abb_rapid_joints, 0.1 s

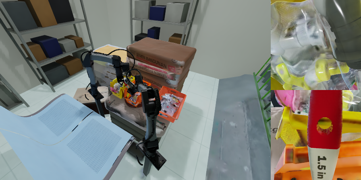R joints 59 107 80 -18 -24 -32, 206 65 142, -1 76 -65, 98 12 13, 42. L joints -44 91 80 -78 -9 -16, 223 224 149, 13 10 -99, -45 -88 -15, 88. Camera -290 -566 841, 50 56 -66, 74 -67 0
T_ROB_R: MoveAbsJ [58.7,107.4,79.9,-17.7,-23.8,-32.2], vmax, fine, tool0;
T_ROB_R: g_MoveTo 41.6;
T_ROB_L: MoveAbsJ [-43.7,90.5,80.2,-77.8,-9.2,-16.0], vmax, fine, tool0;
T_ROB_L: g_MoveTo 88.2;

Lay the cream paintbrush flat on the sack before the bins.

T_ROB_R: MoveAbsJ [58.6,107.6,79.9,-16.5,-22.6,-31.0], vmax, fine, tool0;
T_ROB_L: MoveAbsJ [-43.8,89.9,79.8,-77.5,-8.7,-15.4], vmax, fine, tool0;
T_ROB_L: g_MoveTo 87.2;
